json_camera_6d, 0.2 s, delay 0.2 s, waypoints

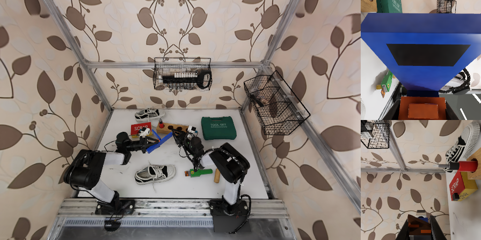R -41 70 874, -69 -60 41, -4 60 80, 24. L -134 135 823, 99 -9 8, 1 -59 -81, 45. Camera 912, -1 -63 -77
{"right": {"position": [-0.041, 0.070, 0.874], "rotation": [0.725, -0.535, 0.434, -0.039, 0.598, 0.801], "gripper": 0.024}, "left": {"position": [-0.134, 0.135, 0.823], "rotation": [-0.124, -0.800, 0.587, 0.010, -0.592, -0.806], "gripper": 0.045}}

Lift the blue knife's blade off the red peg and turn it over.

{"right": {"position": [-0.014, 0.047, 0.891], "rotation": [0.715, -0.543, 0.441, -0.038, 0.600, 0.799], "gripper": 0.000}, "left": {"position": [-0.135, 0.141, 0.820], "rotation": [-0.092, -0.801, 0.592, 0.009, -0.595, -0.803], "gripper": 0.000}}
